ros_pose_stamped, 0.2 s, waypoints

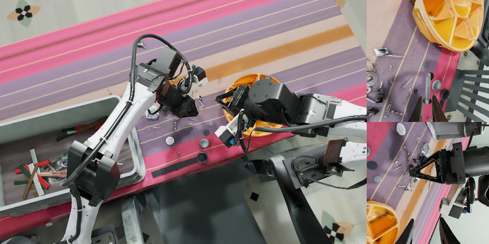R 250 -123 178, 55 51 -66, 52 41 75, 30. L 278 -51 85, -36 -51 -78, -78 -29 55, 11. Camera 56 60 908, 24 -9 -97, -34 -94 0
right_pose: {position: {x: 0.2503, y: -0.1232, z: 0.1776}, orientation: {x: 0.384, y: 0.826, z: 0.381, w: 0.156}}
right_gripper: {position: 0.0302}
left_pose: {position: {x: 0.2784, y: -0.0506, z: 0.0850}, orientation: {x: 0.803, y: -0.495, z: -0.018, w: 0.331}}
left_gripper: {position: 0.0113}

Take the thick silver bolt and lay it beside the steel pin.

right_pose: {position: {x: 0.2575, y: -0.1136, z: 0.1425}, orientation: {x: 0.372, y: 0.842, z: 0.356, w: 0.163}}
right_gripper: {position: 0.0298}
left_pose: {position: {x: 0.2705, y: -0.0686, z: 0.1120}, orientation: {x: 0.752, y: -0.521, z: -0.014, w: 0.403}}
left_gripper: {position: 0.0000}
